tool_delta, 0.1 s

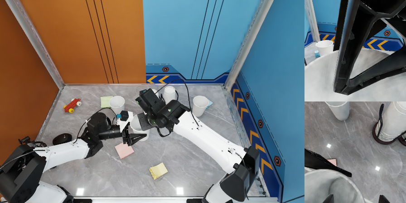R -23 624 420, -27 82 51, 91 4 42, 52. L -46 657 401, 97 9 21, 21 -2 -98, 79. Camera 878, 0 77 64, 100 0 0

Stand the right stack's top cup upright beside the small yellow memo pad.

R507505500497506504499 L500500500500500500489
